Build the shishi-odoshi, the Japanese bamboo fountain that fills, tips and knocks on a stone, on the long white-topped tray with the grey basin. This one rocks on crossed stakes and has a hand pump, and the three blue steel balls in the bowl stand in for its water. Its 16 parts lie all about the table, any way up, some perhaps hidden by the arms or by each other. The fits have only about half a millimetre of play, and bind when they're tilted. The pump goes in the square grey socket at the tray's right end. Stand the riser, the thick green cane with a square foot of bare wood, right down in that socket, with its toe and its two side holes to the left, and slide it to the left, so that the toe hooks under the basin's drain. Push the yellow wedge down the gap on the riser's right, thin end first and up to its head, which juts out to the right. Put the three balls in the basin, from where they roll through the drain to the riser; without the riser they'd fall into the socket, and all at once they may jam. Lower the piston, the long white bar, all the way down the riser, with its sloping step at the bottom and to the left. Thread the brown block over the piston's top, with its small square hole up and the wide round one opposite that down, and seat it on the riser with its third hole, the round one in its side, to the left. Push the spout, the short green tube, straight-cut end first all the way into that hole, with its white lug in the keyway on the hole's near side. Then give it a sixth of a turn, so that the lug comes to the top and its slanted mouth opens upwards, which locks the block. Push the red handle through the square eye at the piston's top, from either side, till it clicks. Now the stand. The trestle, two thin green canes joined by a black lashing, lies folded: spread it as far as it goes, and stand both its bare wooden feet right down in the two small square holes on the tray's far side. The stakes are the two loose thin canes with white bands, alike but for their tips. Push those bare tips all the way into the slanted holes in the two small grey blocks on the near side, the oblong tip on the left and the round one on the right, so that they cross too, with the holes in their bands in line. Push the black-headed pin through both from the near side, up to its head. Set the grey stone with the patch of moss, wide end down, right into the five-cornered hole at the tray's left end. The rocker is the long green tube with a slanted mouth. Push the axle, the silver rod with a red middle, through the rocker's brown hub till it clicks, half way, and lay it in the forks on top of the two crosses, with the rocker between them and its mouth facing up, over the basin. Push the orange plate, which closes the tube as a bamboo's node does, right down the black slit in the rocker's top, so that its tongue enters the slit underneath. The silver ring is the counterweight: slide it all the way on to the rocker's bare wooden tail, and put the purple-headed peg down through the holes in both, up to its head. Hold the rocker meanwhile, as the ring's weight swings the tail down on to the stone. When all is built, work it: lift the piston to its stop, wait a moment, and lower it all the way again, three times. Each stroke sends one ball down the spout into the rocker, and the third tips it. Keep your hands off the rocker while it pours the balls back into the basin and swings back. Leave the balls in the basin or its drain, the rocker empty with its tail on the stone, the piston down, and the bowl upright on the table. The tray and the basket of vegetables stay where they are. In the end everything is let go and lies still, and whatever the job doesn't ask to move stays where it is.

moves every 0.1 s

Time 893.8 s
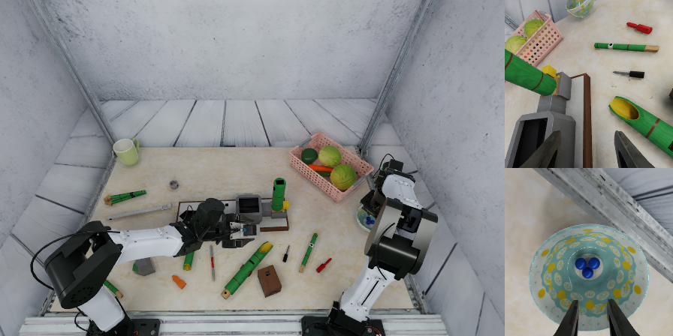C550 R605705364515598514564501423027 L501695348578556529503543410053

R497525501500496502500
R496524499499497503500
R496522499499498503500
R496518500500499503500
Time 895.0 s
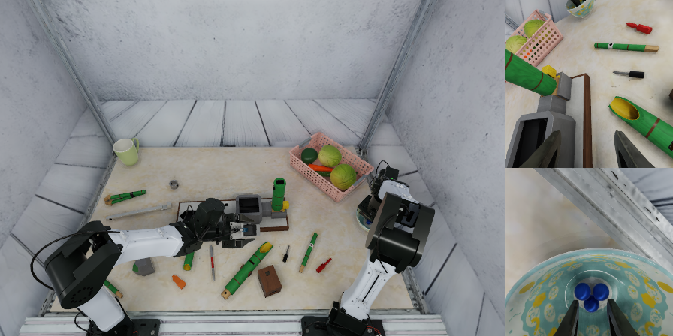C550 R606715366515598516566502425027 L501695348578556529503543410053

R494510495499500503500
R493510495499500503500
R493510494498500503500
R493510493498500503500
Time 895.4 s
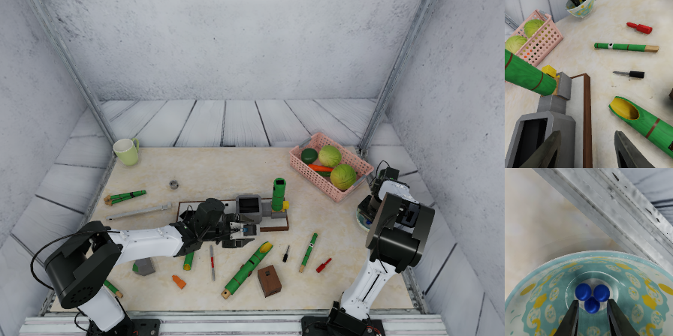C550 R606715367515597516566502425027 L501695348578556529503543410053

R493509493498500503500
R494509493498500503500
R494509493498500503500
R494509493498500503500
R494509493498500503500
R494509493498500503500
R494509493498500503500
R493509493498500503500
R493508494498500503500
R493508494498500503474
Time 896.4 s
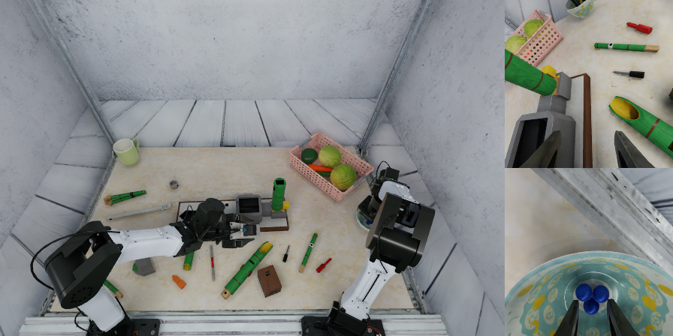C550 R606715366515597516566502425019 L501695348578556529503543410053

R493508494498500503474
R493510494497500503489
R492511492496500504500
R492510492496500504500
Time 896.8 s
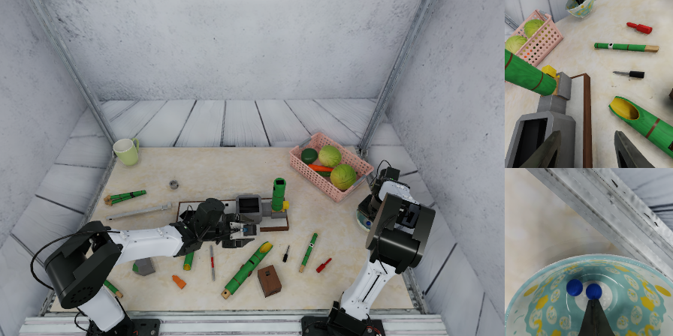C550 R607715367516597518566503425000 L501695348578556529503543410053

R492510492496500504500
R492510492496500504500
R492510492496500504500
R492510492496500504500
R492510492496500504500
R492510492496500504500
R492511492496500504500
R492510492496500504500
R492510492496500504500
R492510492496500504500
R492510492496500504500
R492510492496500504500
R492510492496500504500
R492510492496500504500
R492511492496500504526
R492510492496500504526
R493511491496500503518
R496511487494501502500
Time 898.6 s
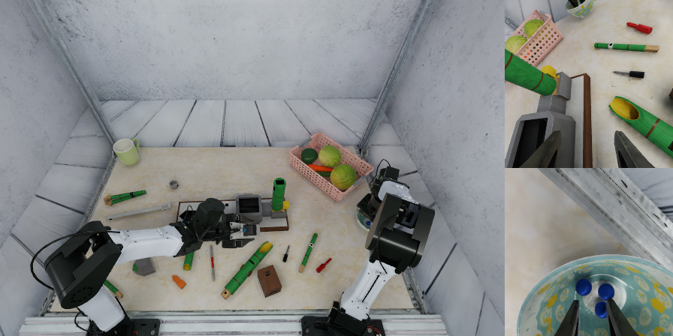C550 R606715369514597521567506426026 L501695348578556529503543410053

R496511487494501502500
R496511487494501502500
R496511487494501502500
R496511487494501502500
R496511487494501502500
R496511487494501502500
R496511487494501502500
R496511487494501502500
R496511487494501502500
R496511487494501502500
R496511487494501502500
R496511487494501502500
R496511487494501502500
R496511487494501502500
R496511487494501502500
R495500485494501502500
R493489484494501502500
R491474482494501502500
R489459482494501502500
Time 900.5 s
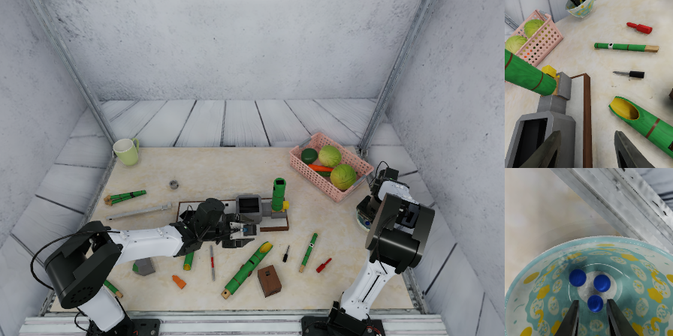C550 R604715365511598514567503425026 L501695348578556529503543410053

R493454490
R498450500503501497500
R501460503505501497500
R501471502504501497500
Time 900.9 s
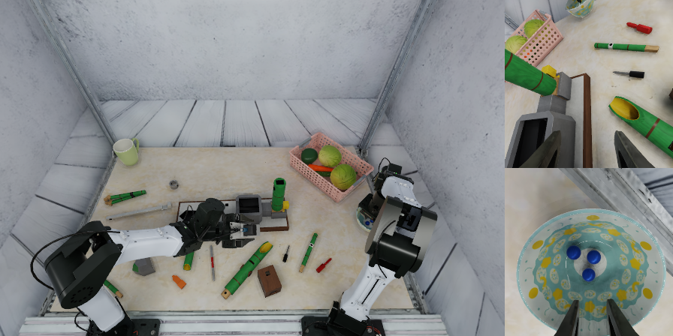C550 R602708362510599512566502425026 L501695348578556529503543410053

R501476504504501497500
R502477505505501497500
R503477506505501496500
R503476507505501496500
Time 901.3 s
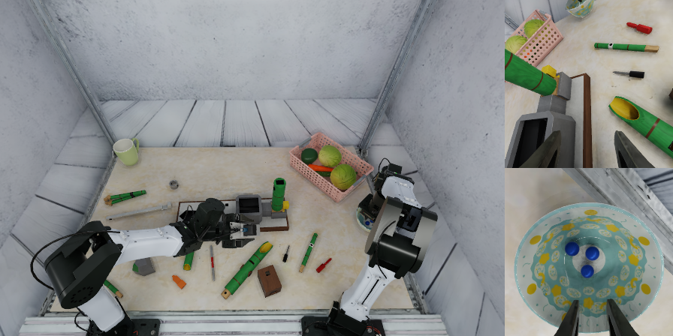C550 R602707362510599511566502425026 L501695348578556529503543410053

R503478507505501496500
R503484506504500497500
R501493502
hold
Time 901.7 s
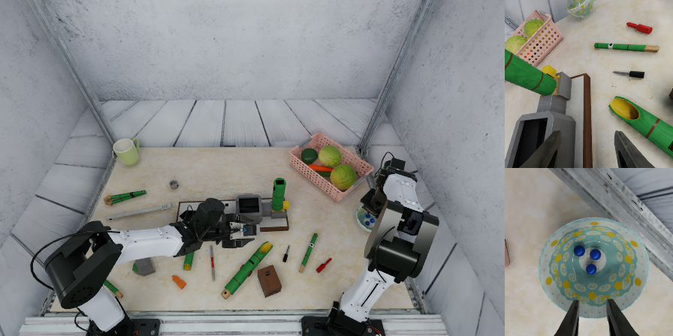C550 R603702363512598516566504425026 L501695348578556529503543410053

R500503499
R501503500
R501502500
R500502500
R500502500
R500502500
R500502500
R500502500
R500502500
R501504501497497502500
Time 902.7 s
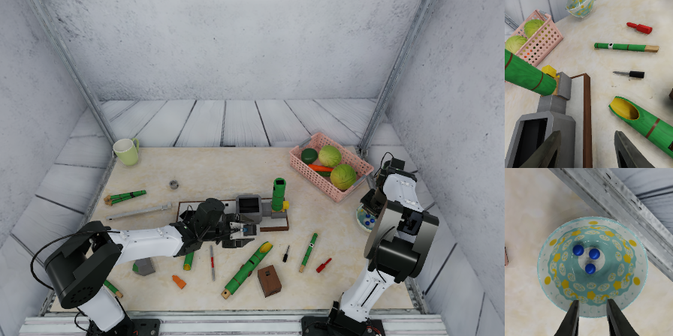C550 R603702363513598515566503425026 L501695348578556529503543410053

R501505501495494505500
R502508502492490508500
R500510500490486510500
R499510497490487511500
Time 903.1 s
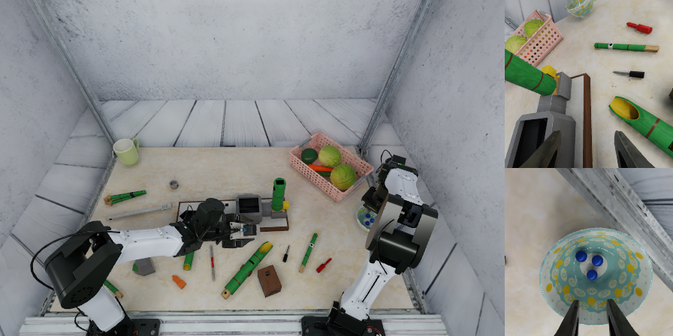C550 R604703366509599511571502429026 L501695348578556529503543410053

R497508494491488510500
R495508493493491509500
R495509493495494507500
R495517494497496506500
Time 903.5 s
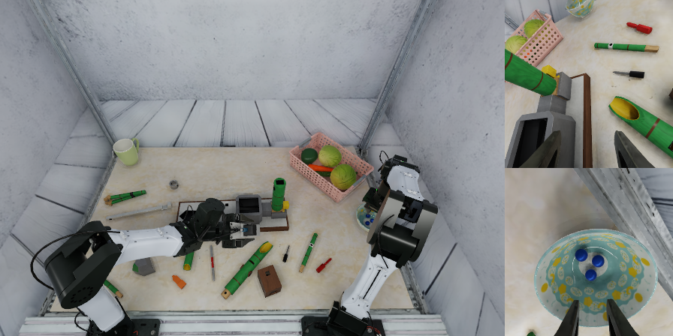C550 R604705365503600505577501436026 L501695348578556529503543410053

R496523495498498505500
R497522496499498504500
R497525496498499504500
R498523497499499504500
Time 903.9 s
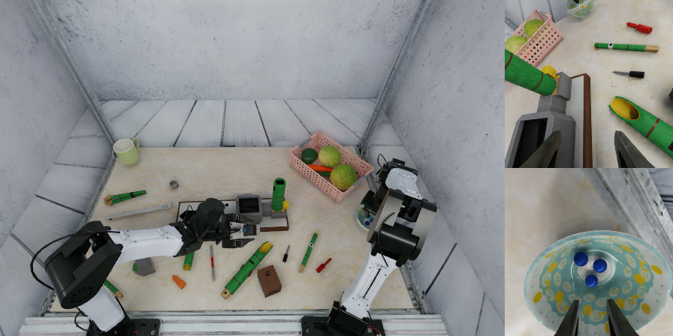C550 R604709365502600504577501437026 L501695348578556529503543410053

R498522497499499503500
R497521496499499503500
R497519496499499503500
R498519497499499503500
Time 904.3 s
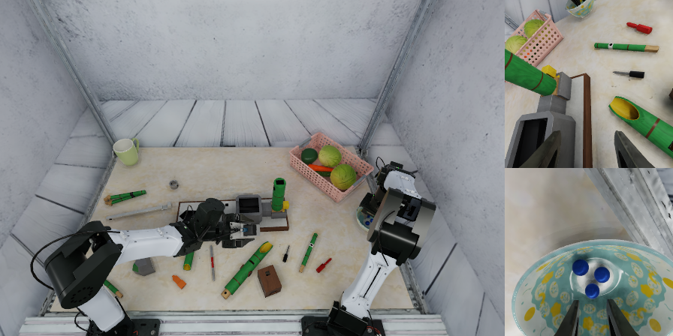C550 R604712365502600504577501437026 L501695348578556529503543410053

R497519496499499504500
R497519496499499504500
R496516495499499504500
R497512495499499504500
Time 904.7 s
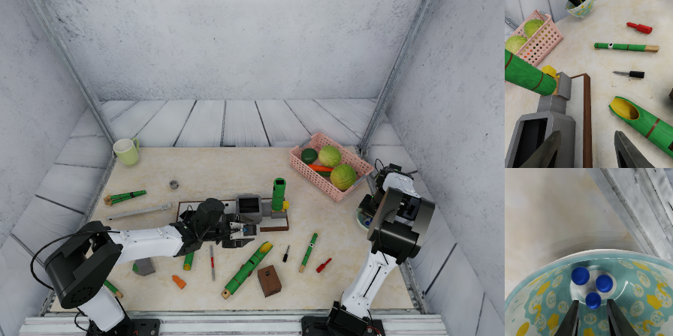C550 R604715365502600505578501437026 L501695348578556529503543410053

R497510495499499504500
R497510495498499504500
R496510494498499504500
R496510494498500504500
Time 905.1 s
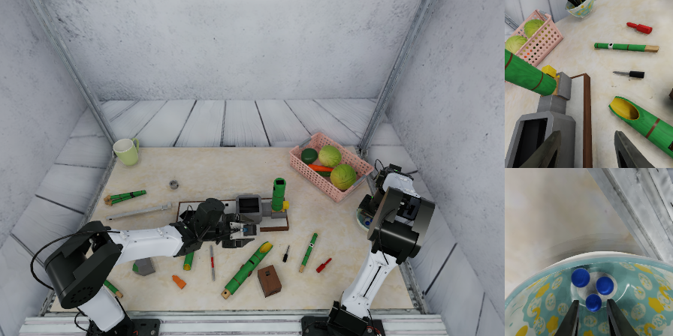C550 R604716365501600504578502437026 L501695348578556529503543410053

R497508495498500503500
R498505496
R498502499
hold
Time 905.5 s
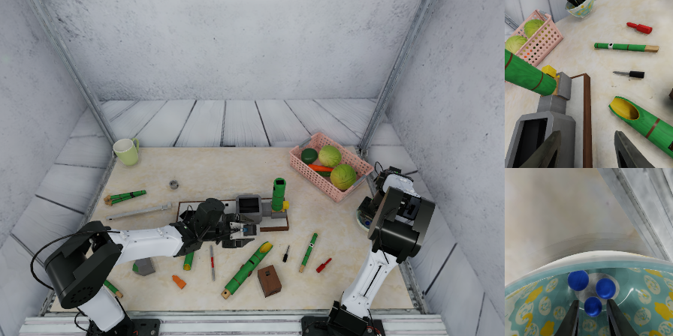C550 R604717364499600503578503437026 L501695348578556529503543410053

hold
hold
R500500499500500500475
R500500499500500500475
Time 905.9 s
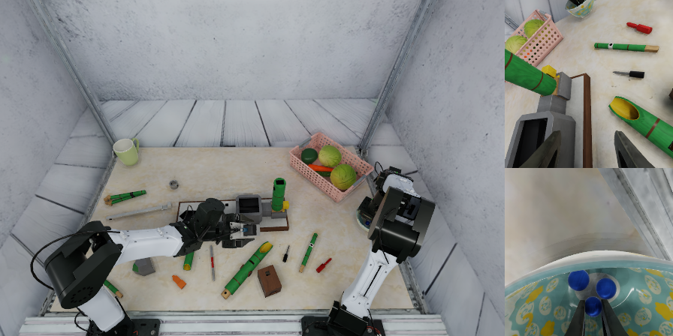C550 R604717364499600503578503437015 L501695348578556529503543410053

R500500499500500500487
R500500499500500500487
R500500499500500500487
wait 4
R500488499
R500476499
R497459498
R495442499501499499490
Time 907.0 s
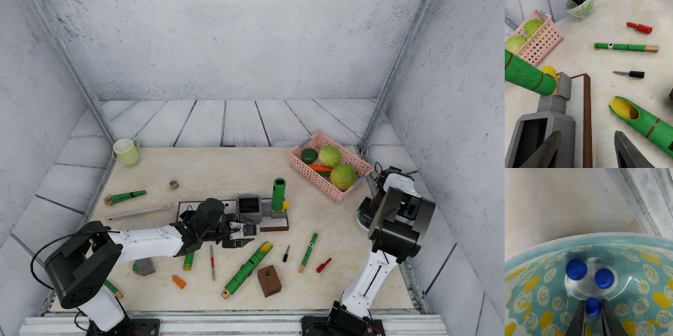C550 R603715363497600500578502437015 L501695348578556529503543410053

R484431501505498496490
R472428499506497494490
R455435494506495493490
R445443491506494492490
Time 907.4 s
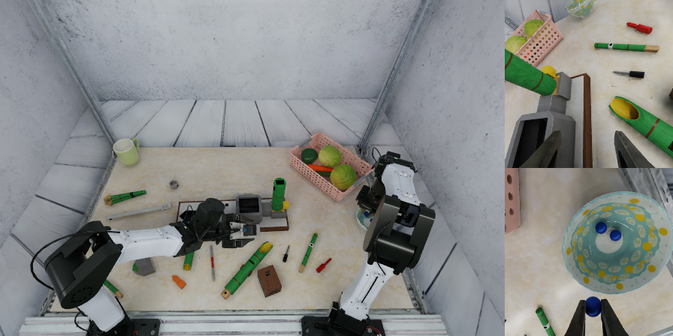C550 R596698363500600506581503441015 L501695348578556529503543410053

R442450487506494492490
R443454484506495492490
R445454486507494492490
R446454487508494492490
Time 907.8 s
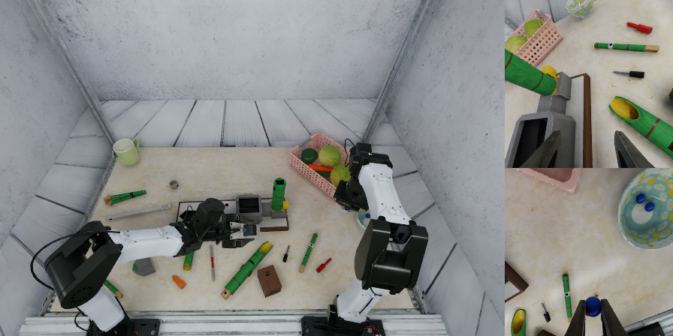C550 R573684360505599514589502454015 L501695348578556529503543410053

R446454486509493493490
R447453486510493493490
R448450488512493495490
R448447491514493496490
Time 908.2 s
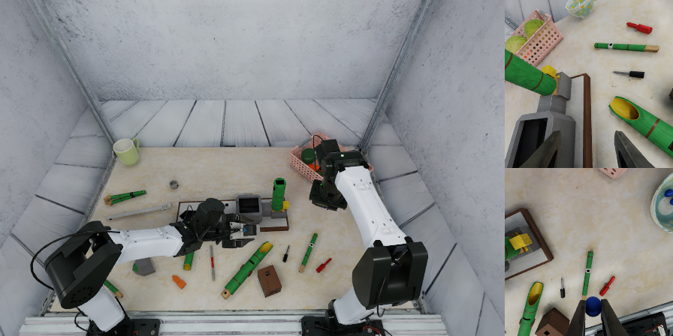C550 R555675355506598519594501467015 L501695348578556529503543410053

R455452493514495498490
R461458494513496499490
R467463495512498499490
R466472501510498500490
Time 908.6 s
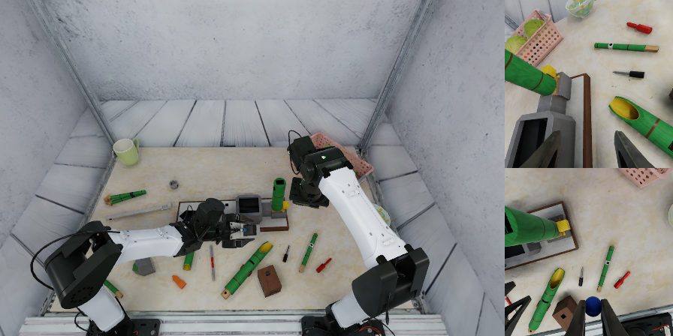C550 R539665353504596528598502478015 L501695348578556529503543410053

R463480506509498500490
R469488509507500500490
R471501515504502500490
R471508519503503501490
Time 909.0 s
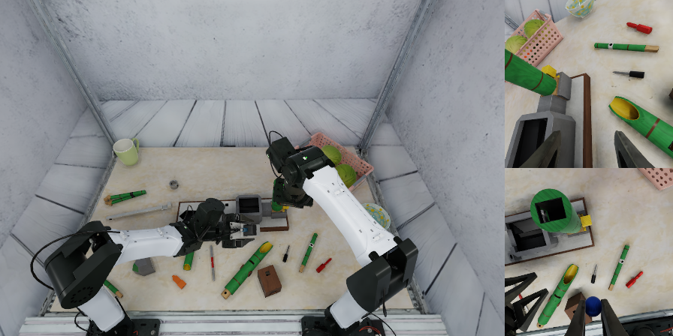C550 R527665353502596529599502484015 L501695348578556529503543410053

R468511523503503502490
R475504521505503502490
R473503522506503503490
R470504523506503504490
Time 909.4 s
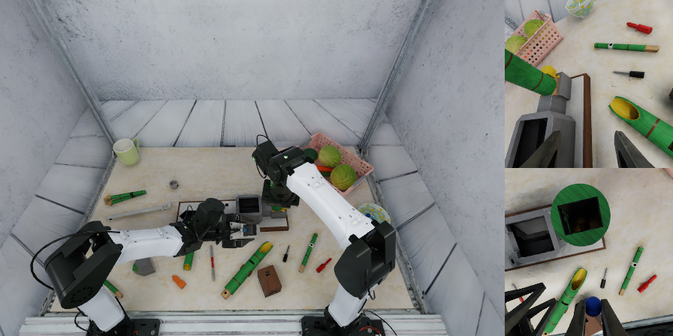C550 R519672356503597526599501484015 L501695348578556529503543410053

R464509525505502504490
R470507522505502503490
R469508522504503503490
R467507522504503504490
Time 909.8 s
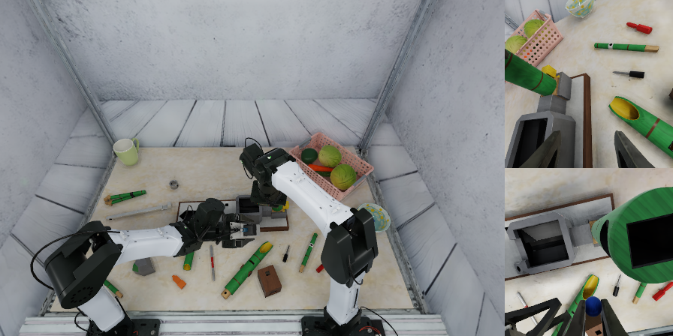C550 R513679360504597524599500485015 L501695348578556529503543410053

R461510525503503504490
R468508519503503504490
R470511519503503504490
R470512519503503504490
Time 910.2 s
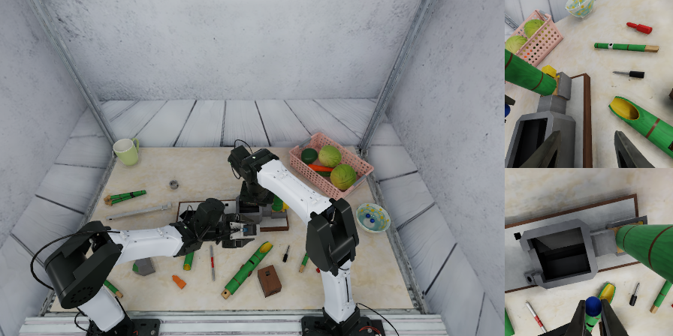C550 R504686366503598522599500484015 L501695348578556529503543410053

R467514522503503504490
R470518521503503503490
R477518517503503503490
R483513515504503503490
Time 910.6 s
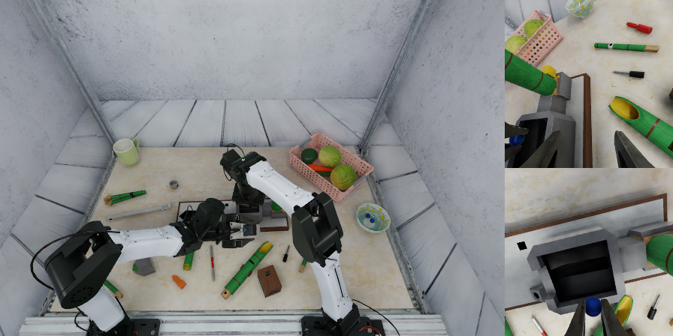C550 R498695370503598520599500483015 L501695348578556529503543410053

R485508514504503504490
R487504512504502503490
R490505510504502502490
R492505509504502502490
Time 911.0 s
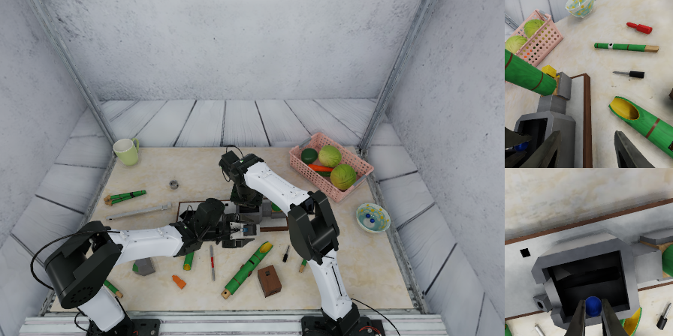C550 R496698372502598520598502483015 L501695348578556529503543410053

R493505508504502502490
R495507507503502501490
R495507507503502501490
R495507508503502501490
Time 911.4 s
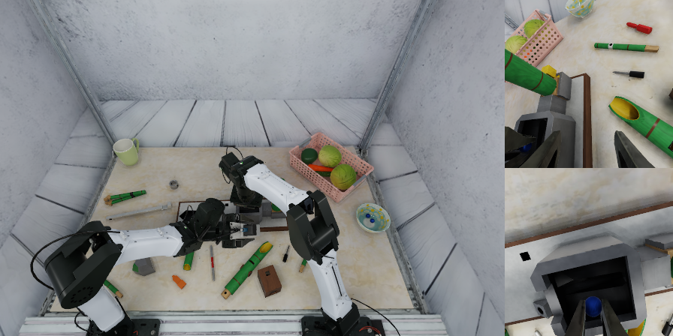C550 R495700372501598521598502483015 L501695348578556529503543410053

R495507507502502501490
R495504506
R495502505
R496500505
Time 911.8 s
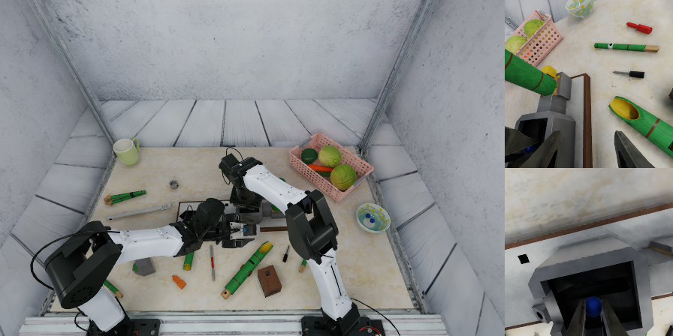C550 R495702373501598521598503483015 L501695348578556529503543410053

R496499504
R496499504
R496499504
R497499504
R497498504
